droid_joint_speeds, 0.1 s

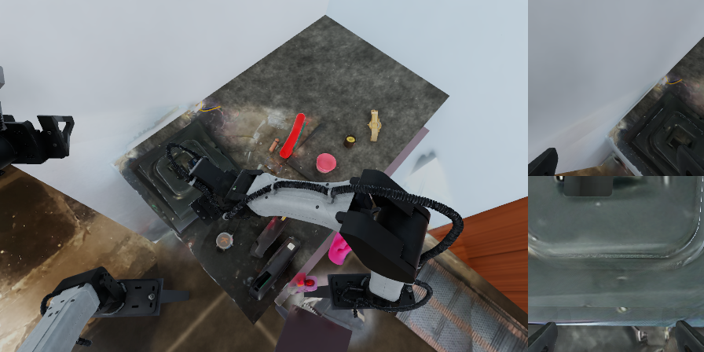R joints 61 114 74 -24 7 16, 239 84 34, 31 33 -89, 69 -72 -2, 94. L joints 19 52 65 -47 16 11, 279 356 311, 84 0 -54, -1 -100 -1, 94. Camera 1 -2 704, 41 -6 -91, -3 -100 6

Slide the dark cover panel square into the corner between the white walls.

[0.01, 0.00, 0.00, 0.00, 0.00, 0.01, 0.00, 0.00, 0.00, 0.00, 0.00, 0.00, 0.00, 0.00]
